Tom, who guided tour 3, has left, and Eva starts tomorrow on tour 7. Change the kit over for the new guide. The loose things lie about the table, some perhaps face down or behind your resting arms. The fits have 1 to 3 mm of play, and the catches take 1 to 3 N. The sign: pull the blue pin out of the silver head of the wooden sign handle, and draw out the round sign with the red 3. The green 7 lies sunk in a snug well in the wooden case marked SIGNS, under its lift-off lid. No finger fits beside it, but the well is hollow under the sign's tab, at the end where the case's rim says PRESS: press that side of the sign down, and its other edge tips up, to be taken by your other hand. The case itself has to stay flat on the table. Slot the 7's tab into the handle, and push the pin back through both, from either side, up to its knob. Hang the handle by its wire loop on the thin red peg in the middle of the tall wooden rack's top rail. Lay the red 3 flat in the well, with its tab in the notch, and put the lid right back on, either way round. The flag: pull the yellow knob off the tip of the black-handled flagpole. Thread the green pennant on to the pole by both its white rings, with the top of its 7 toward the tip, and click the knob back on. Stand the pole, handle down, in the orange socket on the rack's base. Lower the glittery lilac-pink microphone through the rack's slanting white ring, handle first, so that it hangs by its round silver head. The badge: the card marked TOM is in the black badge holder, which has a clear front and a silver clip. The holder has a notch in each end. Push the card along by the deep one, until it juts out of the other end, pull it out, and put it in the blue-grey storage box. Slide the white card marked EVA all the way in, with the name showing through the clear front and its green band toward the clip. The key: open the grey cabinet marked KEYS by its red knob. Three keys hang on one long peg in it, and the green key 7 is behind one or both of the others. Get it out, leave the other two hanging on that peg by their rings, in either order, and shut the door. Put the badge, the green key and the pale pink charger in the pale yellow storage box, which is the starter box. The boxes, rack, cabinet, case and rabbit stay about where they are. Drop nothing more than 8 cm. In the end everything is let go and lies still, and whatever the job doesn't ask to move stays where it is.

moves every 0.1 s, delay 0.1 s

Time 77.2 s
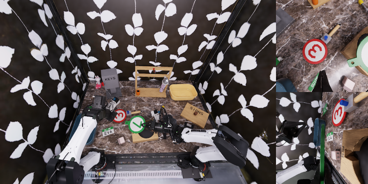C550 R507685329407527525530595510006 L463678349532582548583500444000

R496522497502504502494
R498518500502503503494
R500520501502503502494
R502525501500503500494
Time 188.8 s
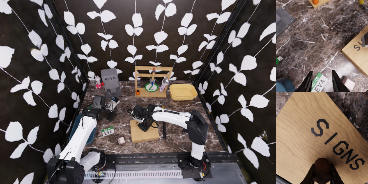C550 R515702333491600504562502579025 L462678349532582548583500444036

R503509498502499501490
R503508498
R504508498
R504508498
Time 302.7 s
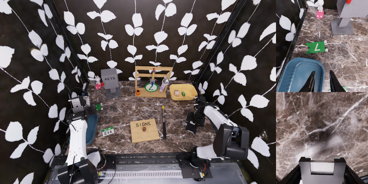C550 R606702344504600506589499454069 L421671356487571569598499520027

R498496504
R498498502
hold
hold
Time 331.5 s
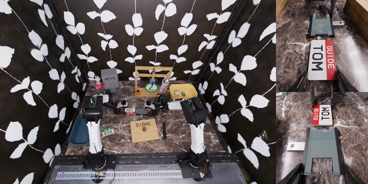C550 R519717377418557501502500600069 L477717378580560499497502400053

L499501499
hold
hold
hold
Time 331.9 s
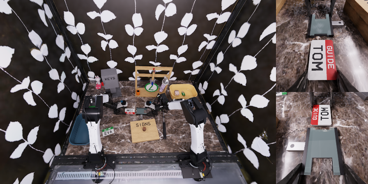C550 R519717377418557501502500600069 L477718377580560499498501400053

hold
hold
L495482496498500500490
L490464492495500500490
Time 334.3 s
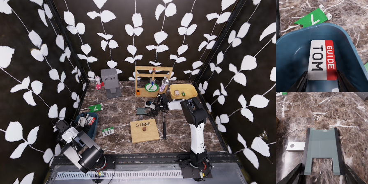C550 R519717377418557501502500600069 L409710338510576564597506477053

L497512500502499504490
L496503501502500504490
L496500502502500504490
L496500501502500504490
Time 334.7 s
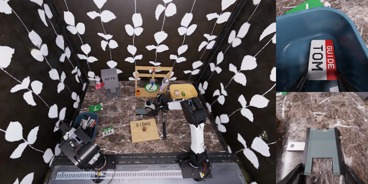C550 R519717377418557501502500600069 L409713337511576564597505478053

L496499501502500504490
L496499501502500504490
L496499501502500504490
L496499501502500504490
L497500501502500503490
L497500501502500503490
L498499500
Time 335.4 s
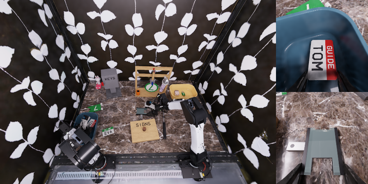C550 R519717377418557501502500600069 L409713338509575565597507478053

hold
hold
hold
hold
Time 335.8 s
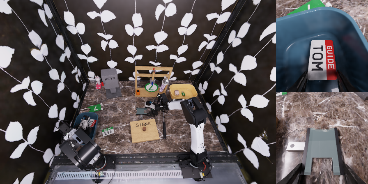C550 R519717377418557501502500600069 L409713337508575565597508478053

L500500500500500500514
L500500501500500500512
L500500501500500500509
hold
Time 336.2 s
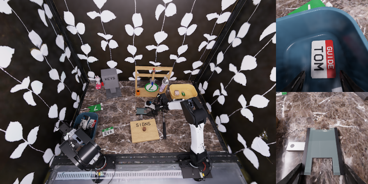C550 R519717377418557501502500600069 L408713337508575565597509479065

hold
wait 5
L512486491495500493500
L523472483491500487500
L528456479489500484500
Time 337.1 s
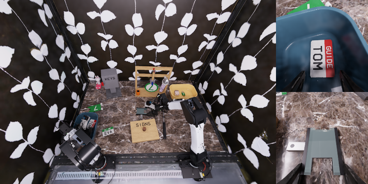C550 R519717377418557501502500600069 L410710336510577563598505478065

L531449478488501483500
L542445469484508484500
L551441462482514486500
L549438463483521495500
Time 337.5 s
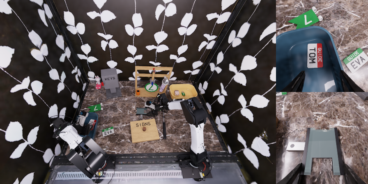C550 R519717377418557501502500600069 L416691332518580557597496474065

L545439465484526502500
L536456473483529510513
L526471479482528516513
L520496490483528522507
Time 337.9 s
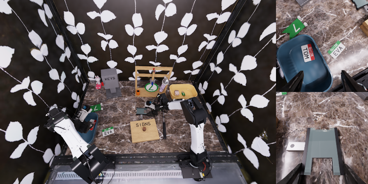C550 R519717377418557501502500600069 L425673328522588542586504448077

L514512501485527526500
L516531512490527523500
L517543522495524520500
L519561516491520514500
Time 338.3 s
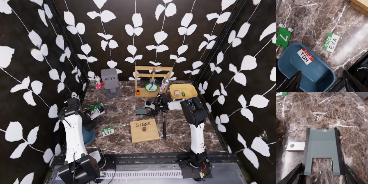C550 R519717377418557501502500600069 L435679331514596524560512421077

L520569510489518512500
L520572515492516510500
L521572524497516509500
L514547515497510505500
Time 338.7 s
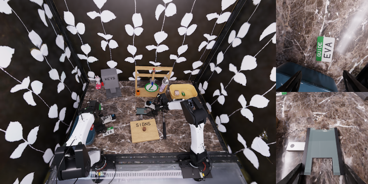C550 R519717377418557501502500600069 L443703333509599507538503408077

L508523501495504501500
L502503497
L500500494
L500500494
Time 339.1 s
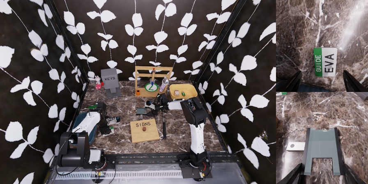C550 R519717377418557501502500600069 L446709334508600505533502406077

L500500494497499500500
L500500494497499500500
L500500494497499499500
L500500494
L500500495
L500500497
hold
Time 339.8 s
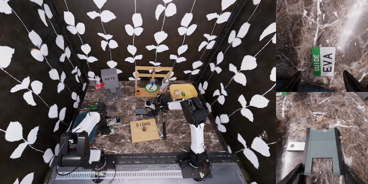C550 R519717377418557501502500600069 L446709333508600503534500406077

hold
hold
hold
hold
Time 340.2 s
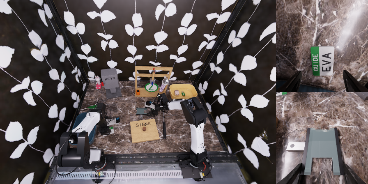C550 R519717377418557501502500600069 L446709333508600503534500406077

L499509500
L498518498
L498523499501500501500
L499523501
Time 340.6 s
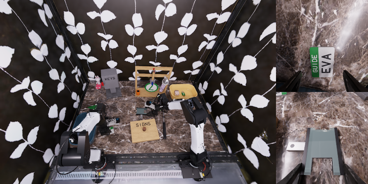C550 R519717377418557502502500600069 L445713331509600501535498406077

L500517505503500501500
L500513506504501501500
L500509504
L500506503502501501500
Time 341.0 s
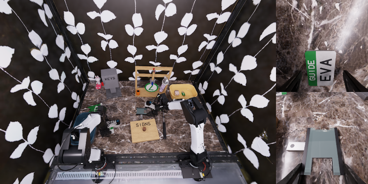C550 R519717377418557502502500600069 L445717331509600502535499406077

L499504502
L499503501
L500503501
L500503501
L500503500
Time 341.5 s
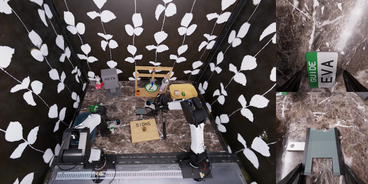C550 R519717377418557502502500600069 L445717332509600503535500406077

L499502499
L499501500
hold
hold
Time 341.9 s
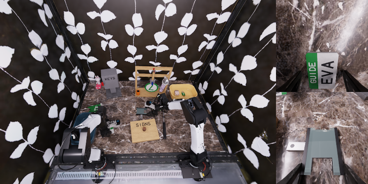C550 R519717377418557502502500600069 L445718332509600503535500406077

L499500500500500500463
L499500500500500500463
L499500500500500500480
L500500499500500500488
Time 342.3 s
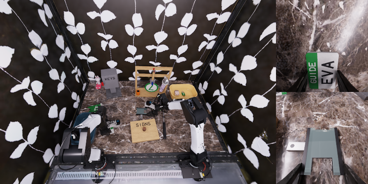C550 R519717377418557502502500600069 L445718332508600503535500406054

L500500499500500500488
L500500500500500500488
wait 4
L500493502
R500501500 L500486504
L500479506499500500490
L501473509
R500502500499500499490 L503470521
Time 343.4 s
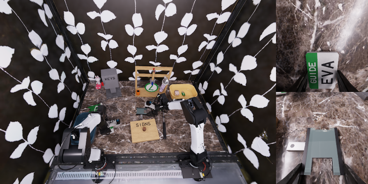C550 R519717377418557502502500600069 L445714334508600503535500406054

L505470529498500500490
L508473537498494500490
L511477539498487500490
R500502500 L514484532498465499490
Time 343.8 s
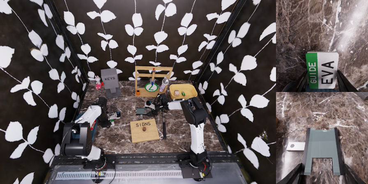C550 R519717377418557502502500600069 L447706346508600504537501407054

R500502499499501499490 L516488527498445498490
R500503499 L518493520498437498490
R500502499 L519496518498436498490
R500502499 L519497519499440499490
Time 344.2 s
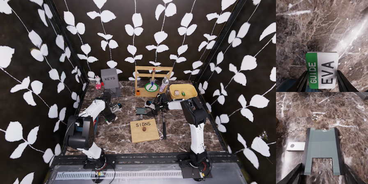C550 R520717377418557502502500600069 L452705352507600505577498436054

R500502499 L519497521501442499490
R500502499 L519497524502443499490
R500502499 L519496525503444500490
R500502499 L519497526504445500490
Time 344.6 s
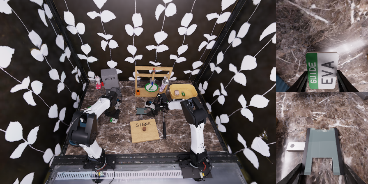C550 R519717377418557502502500600069 L459706356504600505598497482054

R500502499 L519497525504445500490
R501502499 L519497524504445500490
R501502498 L518497524504445501490
R501502498 L518497524503446501490
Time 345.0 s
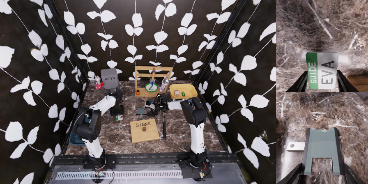C550 R519717377418557502503500600069 L466706362500600508595497530054

R501502498 L518497522502446501490
R501502498 L516498519501446501490
R501502498 L515498516501446502490
R501501498 L514499513500446502490
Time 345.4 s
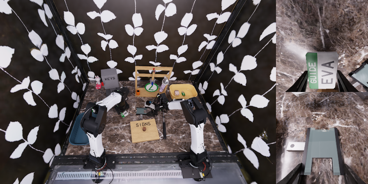C550 R519717377418557502503500600069 L474707369497600508570496571054

R501501498 L514499511499446503490
R501502498 L514499510498447503490
R501502498 L514500510498448503490
R501501498 L513502511499456503490
